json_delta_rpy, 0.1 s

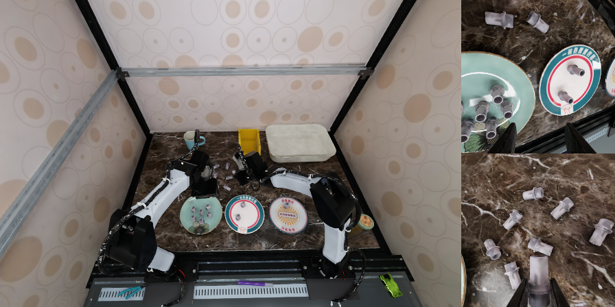R 392 36 80, 45 52 -73, 58 -79 -21, 22. L 262 142 136, 8 -39 -92, -8 -92 38, 46. Camera -107 76 877, 62 -1 -78, -2 -100 0

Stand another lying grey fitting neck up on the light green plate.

{"right": {"position": {"x": -11.0, "y": -0.2, "z": 0.7}, "rotation": {"roll": 2.2, "pitch": -4.5, "yaw": 5.9}, "grip": 0.16}, "left": {"position": {"x": 22.7, "y": -6.4, "z": 2.4}, "rotation": {"roll": -5.4, "pitch": 4.9, "yaw": 2.2}, "grip": 0.51}}
